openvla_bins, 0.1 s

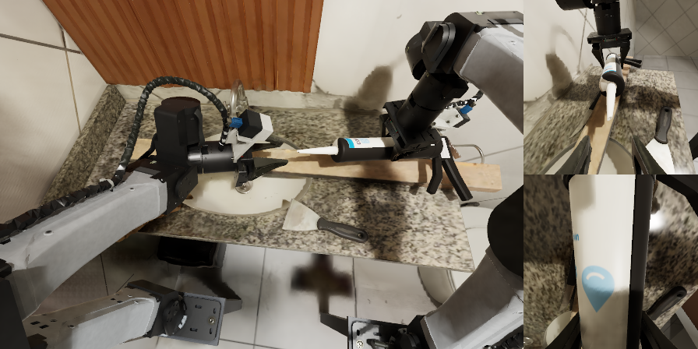R 277 -58 522, 2 47 88, 18 87 -47, 49. L 33 -41 465, 96 -8 26, 18 91 -37, 39. Camera 584, -6 -45 -89

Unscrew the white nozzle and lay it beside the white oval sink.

128 128 128 128 128 128 19 136 128 130 158 126 136 102
